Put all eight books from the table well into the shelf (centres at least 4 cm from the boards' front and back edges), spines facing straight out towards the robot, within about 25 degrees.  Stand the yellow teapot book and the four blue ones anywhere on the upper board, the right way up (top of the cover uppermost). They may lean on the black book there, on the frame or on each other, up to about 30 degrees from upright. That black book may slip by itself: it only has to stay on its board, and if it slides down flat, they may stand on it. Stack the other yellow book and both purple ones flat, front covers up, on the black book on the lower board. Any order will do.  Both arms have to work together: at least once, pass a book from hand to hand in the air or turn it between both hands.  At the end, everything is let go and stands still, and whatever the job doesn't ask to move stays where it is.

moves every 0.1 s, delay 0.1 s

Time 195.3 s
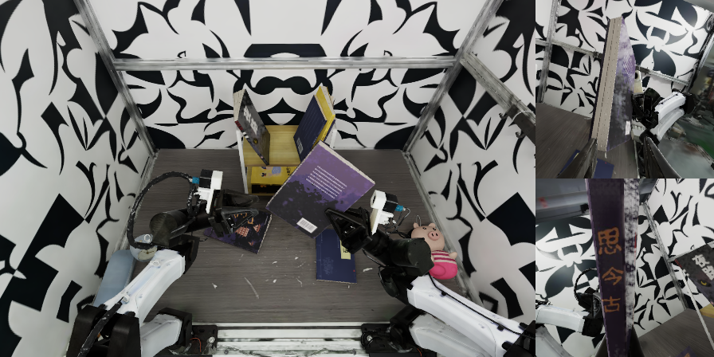C552 R535632330418459540527535590009 L495632333597480513507471404040

R503536512500516487493 L493548510503491515500
R504531511501515489493 L493545508503492514500
R503530511501515488493 L492547505503493515508
R504528510502515488493 L491549503504494516508
R505524508503514489493 L490548501504495515505
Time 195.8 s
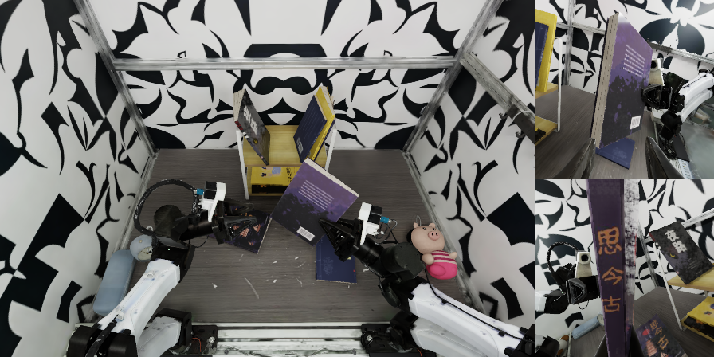C552 R534648333419476553546530584009 L492647336597495523521477405047

R506523509504515488493 L489550499504497516505
R506522510505515487493 L488552498504497517505
R506516510506514488493 L489546497504498516500
R507514511507516487493 L488546496505500517505
R506513512507517486493 L486548497506500519505
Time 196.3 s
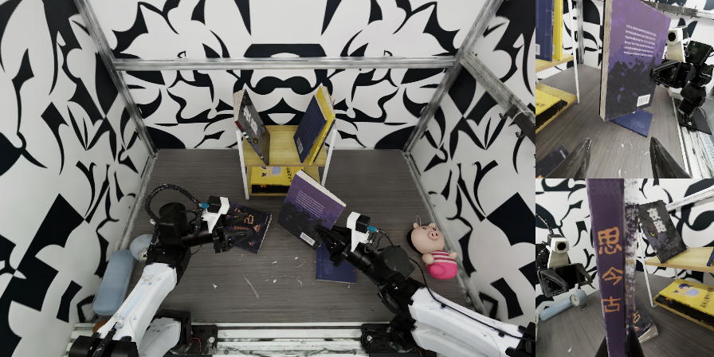C552 R535660335424491564562518576009 L488664337595512527529486405054

R506509510507514489493 L488538498505500516500
R506509513507516488493 L487533502506501517505
R507507514508518487493 L486530505508502519505
R504502515510520485493 L483530511508503522506
R505496517511521485493 L482530513507504524500
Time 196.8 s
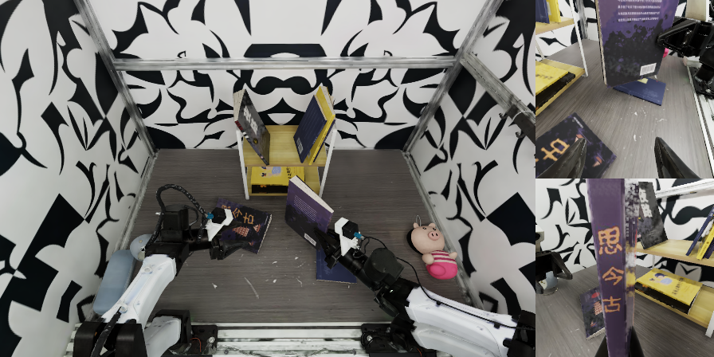C552 R534669338434503575575499566009 L483678339590532529531497405062

R504486519513523485493 L482527514506505524506
R503476521514523487493 L481525515505505525500
R499469520515523488493 L481523516504506525505
R499468519515524488493 L480522517503506525500
R496469517515523487493 L479521517502507524500
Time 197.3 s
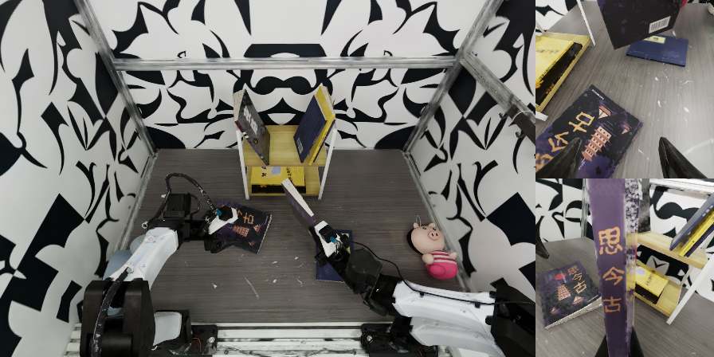C552 R532673342451511586582472550009 L477687347580553527526510404069

R495469516514522488493 L479521516500508524500
R494470516514521488493 L479520516499508524505
R492473515513520487493 L479519515499508524505
R490478515511518486493 L479518513498509523500
R489482514510516485493 L479517513497509523500
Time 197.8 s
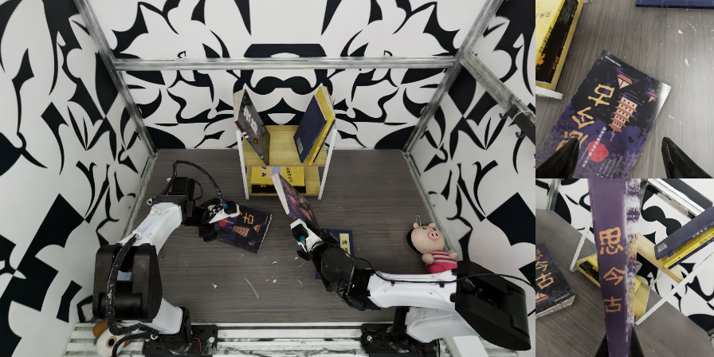C552 R526672348473511596575440528009 L468695358561576523513519403074

R488486514508514484493 L480517512496510523500
R488490514507512482493 L480516511496511523500
R487495515506509481493 L479515509495511523505
R487499516504508480493 L478515508494511523505
R488503517503506479493 L479514508494512523505
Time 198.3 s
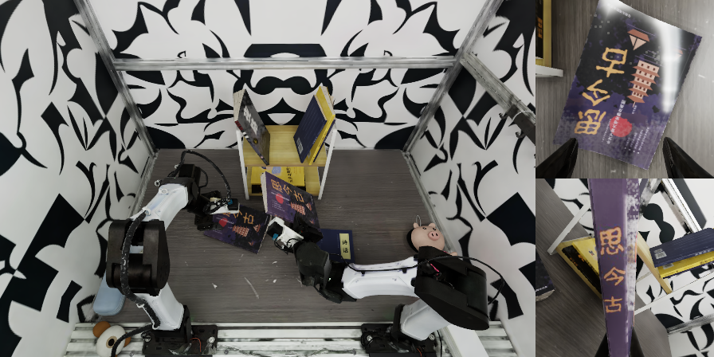C552 R520675353486512598555418517009 L461701367539590517497520402078

R489505519502505479493 L479513508493512522500
R491509520501504478493 L478512507493512522500
R493513522500503477493 L478511506492512522500
R494514522499502478493 L479510504492512521500
R495512520499501480493 L482508501492511519500
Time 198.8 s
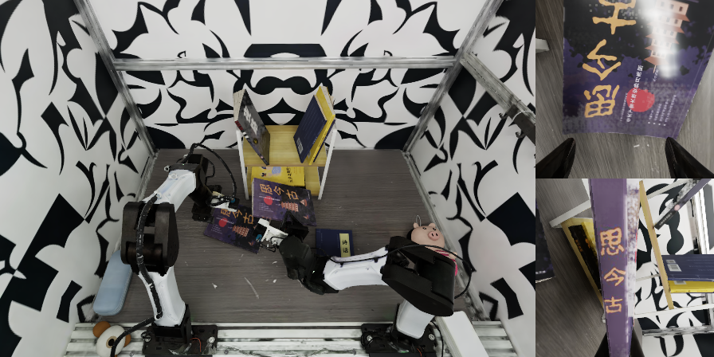C552 R516683360493517598526405518009 L454706375515598511480514403080

R494509517499500484493 L484507498492509516500
R494502511500499491493 L489504494493507511500
R494500510500499494493 L491503494493506509505
R494499510500499496493 L493503494493505508505
R494500511501500496493 L494503495493505507500
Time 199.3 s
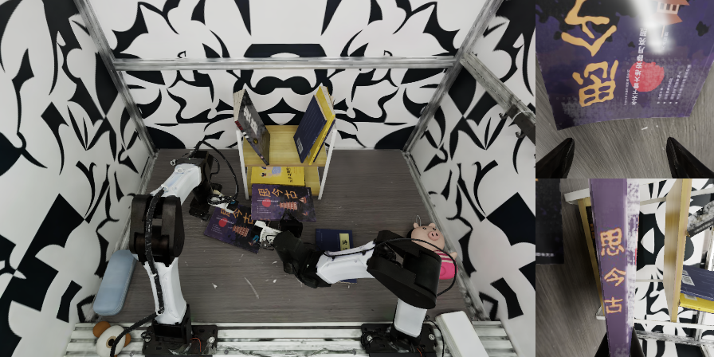C552 R516689363494521598507403521009 L449707378501600508471508405084

R494501510501500496493 L495503494493505507500
R495501509501500497493 L495503493493505506500
R495498510501500498493 L495503494493505506500
R495497510501501498493 L496503494493505506500
R495495509 L497502493494504505500
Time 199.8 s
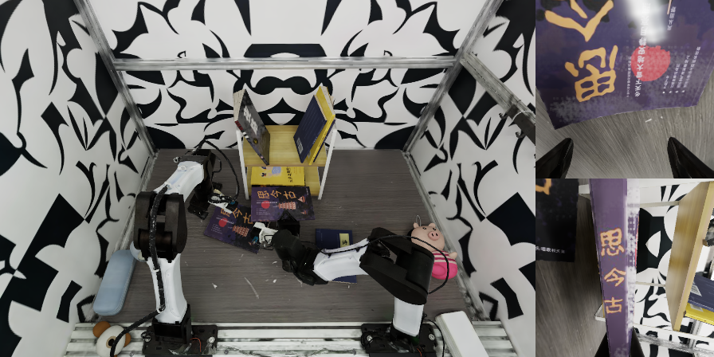C552 R516692365495523597497403523009 L447708380494600506467504406084

R495494507 L499502491494503503500
R496494505501501503493 L500501490494502502500
R496493505502501503493 L500501490494502501500
R496492505502501504493 L500501490494501501500
R496491505502501504493 L501501491495501500500
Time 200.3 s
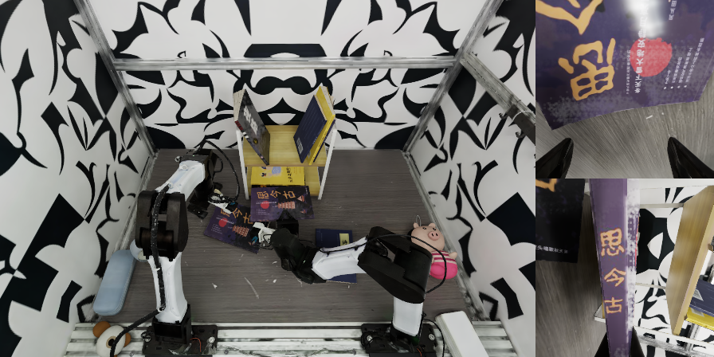C552 R515693366495524597494403524009 L446708380492599505465502406084

R497492505502501504493 L501501492495501500500
R498494503502501504493 L501501494497501500500
R499497501501501503493 L501501496
L501500498
R500498500
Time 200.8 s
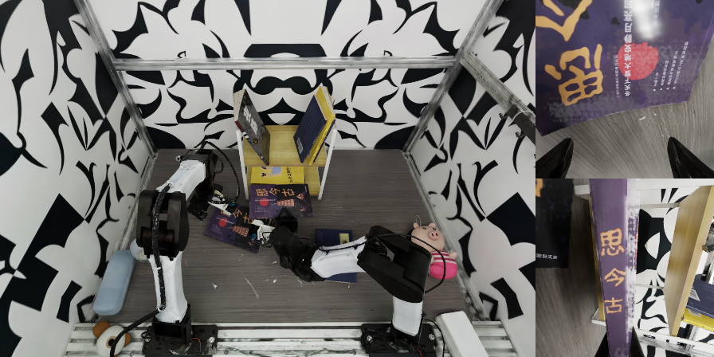C552 R514691367495523597497403523009 L447709378491600502464499407084

R500498500
hold
hold
hold
hold
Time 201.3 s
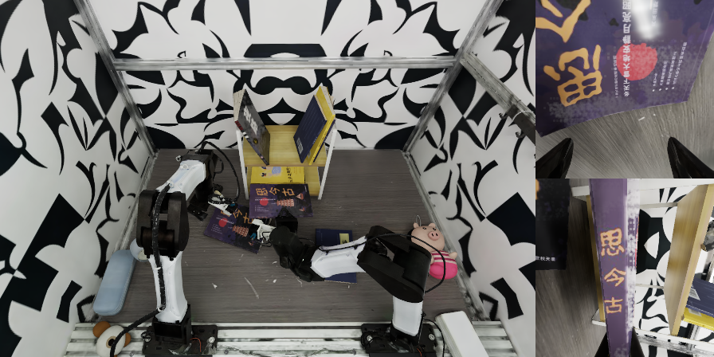C552 R514691367495522597499403522009 L447709378491600502464498407084

R501500513
R501501525
R500502535
R500504537
R496505535500496498493
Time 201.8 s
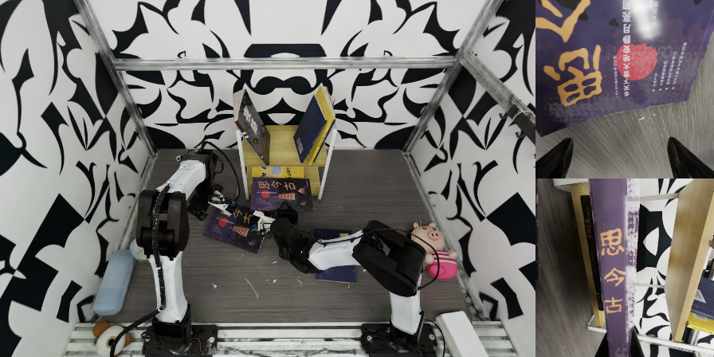C552 R516691375499522598501402522009 L447709378491600502464498407084

R494504534500495498493
R493504535500495498493
R493503535500495498493
R493503535501495498493
R493503534500494498493
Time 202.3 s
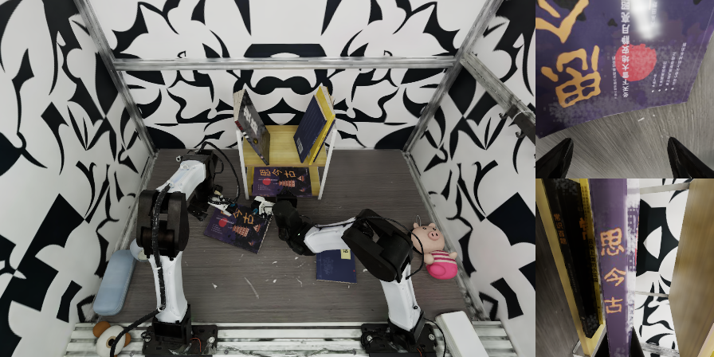C552 R516693392499521598501402521009 L447709378491600501464498407084

R493504533500494498493
R494504532499495498493
R494506529499495498493
R494508524498495497493
R494510515497495497493
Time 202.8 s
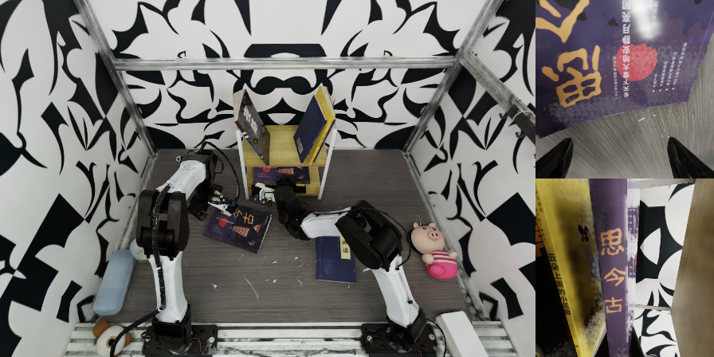C552 R516693405499519598502402519009 L447709378491600502464498407084

R494510512496495496493
R494509511497495497493
R495508511497496497493
R496508510497496497493
R497508507497497497493
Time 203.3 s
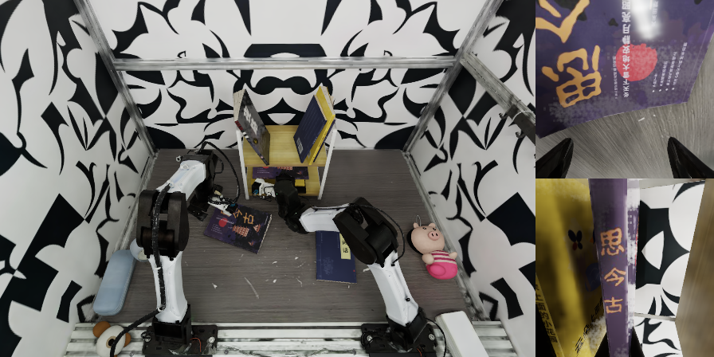C552 R515694410497520598502402520009 L447709378491600502464498407084

R496509506496496497493
R496511506495496497493
R496512507494497497493
R497511505495497498493
R497510502496497498493
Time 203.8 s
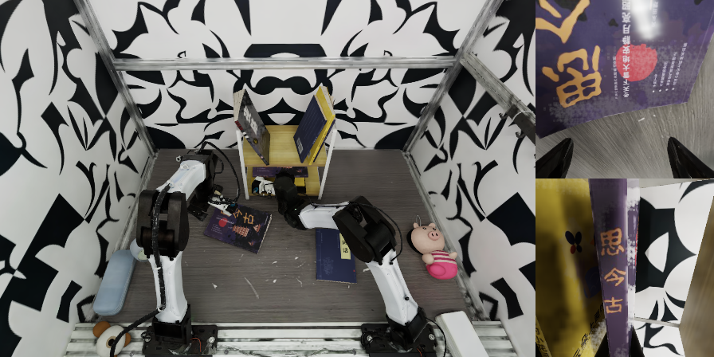C552 R515695413497523597501403523009 L447709378491600502464498407084

R497509500496497498493
R497508500497497499493
R497507500497497499493
R497506500498497499493
R498505500498498499493
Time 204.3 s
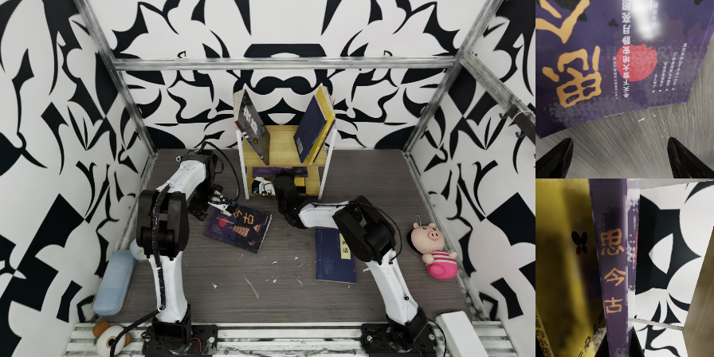C552 R515697413496525597499403525009 L447709378491600502464498407084

R498504500
hold
hold
R500502501497500499514
R501502502494500499513
